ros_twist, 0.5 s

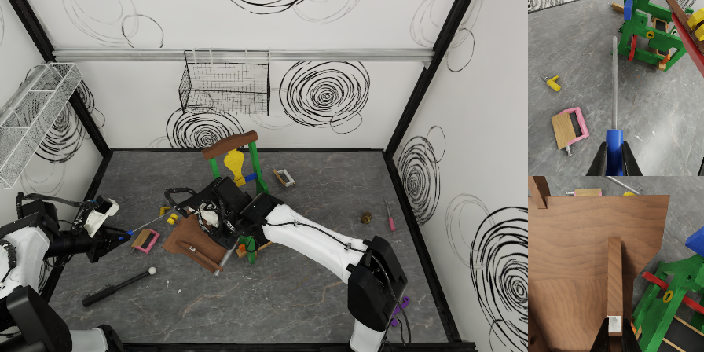R 278 58 186, 31 47 -83, 89 -44 9, 8. L 262 304 182, 45 -66 -60, -72 -67 20, 14. Camera -125 -53 897, 64 -1 -77, -1 -100 1

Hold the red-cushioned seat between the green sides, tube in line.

right_twist: {linear: {x: 0.164, y: -0.102, z: 0.047}, angular: {x: 0.63, y: -0.41, z: -0.51}}
right_gripper: {position: 0.000}
left_twist: {linear: {x: 0.049, y: -0.105, z: -0.072}, angular: {x: -0.37, y: 0.30, z: -0.24}}
left_gripper: {position: 0.000}
